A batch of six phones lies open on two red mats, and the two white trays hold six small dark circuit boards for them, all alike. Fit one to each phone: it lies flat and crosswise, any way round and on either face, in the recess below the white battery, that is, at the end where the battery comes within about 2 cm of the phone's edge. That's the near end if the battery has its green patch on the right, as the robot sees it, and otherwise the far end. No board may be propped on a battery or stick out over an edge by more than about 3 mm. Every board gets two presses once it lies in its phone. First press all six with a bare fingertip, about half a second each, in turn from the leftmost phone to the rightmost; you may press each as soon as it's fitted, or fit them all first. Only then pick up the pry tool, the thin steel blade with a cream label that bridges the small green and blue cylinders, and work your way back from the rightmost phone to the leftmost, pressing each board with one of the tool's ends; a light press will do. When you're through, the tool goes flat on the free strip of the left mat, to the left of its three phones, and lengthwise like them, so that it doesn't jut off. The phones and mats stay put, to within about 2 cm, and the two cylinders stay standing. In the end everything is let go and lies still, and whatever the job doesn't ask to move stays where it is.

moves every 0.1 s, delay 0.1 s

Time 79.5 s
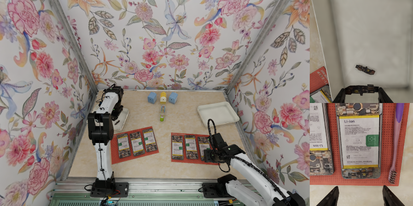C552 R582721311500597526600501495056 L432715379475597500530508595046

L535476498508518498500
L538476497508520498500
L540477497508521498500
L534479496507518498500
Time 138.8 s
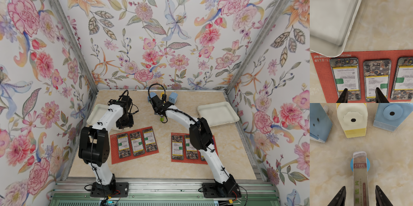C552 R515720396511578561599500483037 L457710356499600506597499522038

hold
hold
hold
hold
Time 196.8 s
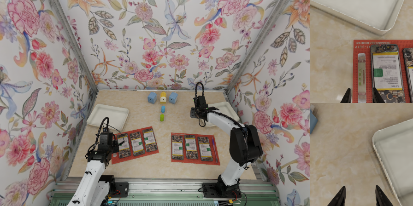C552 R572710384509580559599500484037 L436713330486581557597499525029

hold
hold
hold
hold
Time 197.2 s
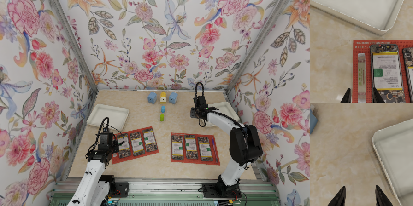C552 R572710384509580559599500484037 L436713330486581557597499525029

hold
hold
hold
hold
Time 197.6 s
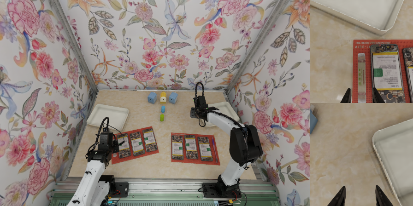C552 R572710384509580559599500484037 L436713330486581557597499525029

done
